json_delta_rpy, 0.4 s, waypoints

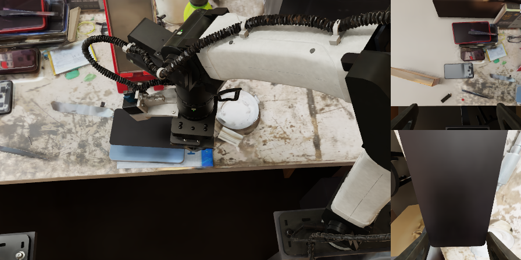R 186 -80 63, 1 1 -100, 98 -18 1, 71. L 279 351 309, 46 0 -89, -2 -100 -1, 94. Camera -106 -56 702, 41 -3 -91, -8 -100 0

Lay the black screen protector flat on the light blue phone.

{"right": {"position": {"x": -1.6, "y": 11.0, "z": -18.2}, "rotation": {"roll": 0.2, "pitch": -0.2, "yaw": 1.4}, "grip": 0.69}, "left": {"position": {"x": -0.1, "y": -0.1, "z": 0.1}}}
